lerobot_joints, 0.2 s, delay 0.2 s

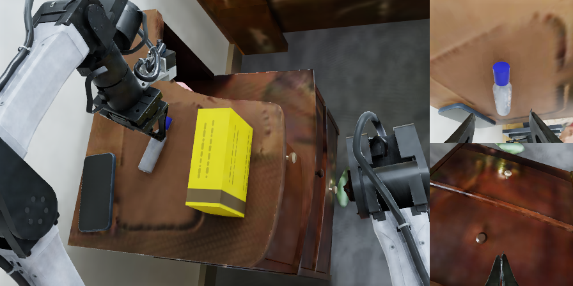R joints 14 189 93 26 -34 97, 363 -40 124, 16 61 -77, -95 -12 -29, 0. L joints 0 129 107 -86 -4 18, 363 237 555, -29 9 -95, -33 -94 1, 58. Camera 148 -200 1196, 26 41 -87, 12 -91 -39
{"right_j1.pos": 13.6, "right_j2.pos": 188.6, "right_j3.pos": 92.8, "right_j4.pos": 26.1, "right_j5.pos": -33.5, "right_j6.pos": 97.0, "right_grip.pos": 0, "left_j1.pos": -0.4, "left_j2.pos": 128.7, "left_j3.pos": 107.2, "left_j4.pos": -86.1, "left_j5.pos": -4.3, "left_j6.pos": 18.3, "left_grip.pos": 63}

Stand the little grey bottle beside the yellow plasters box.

{"right_j1.pos": 13.6, "right_j2.pos": 188.6, "right_j3.pos": 92.8, "right_j4.pos": 26.1, "right_j5.pos": -33.5, "right_j6.pos": 97.0, "right_grip.pos": 0, "left_j1.pos": -0.6, "left_j2.pos": 130.8, "left_j3.pos": 108.1, "left_j4.pos": -87.5, "left_j5.pos": -5.2, "left_j6.pos": 16.6, "left_grip.pos": 64}
